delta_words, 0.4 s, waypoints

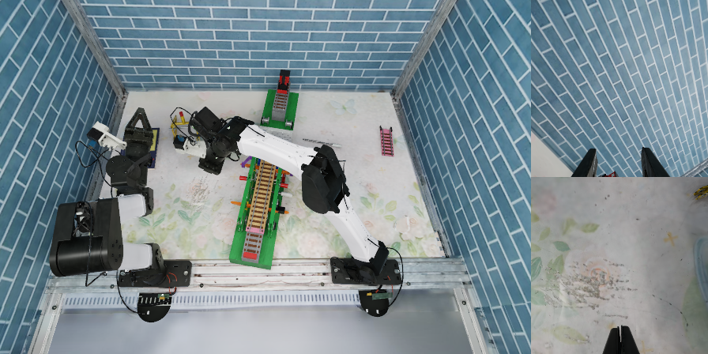R -169 771 476, -46 88 13, 21 -4 98, 4. L -326 609 533, -3 -30 95, 41 -88 -26, 36. Camera 890, 2 87 49, 100 -2 0

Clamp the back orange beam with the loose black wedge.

R left 7 up 82 away 24 cw 8 tipleft 17 close 4 L right 0 tipaway 0 open 1
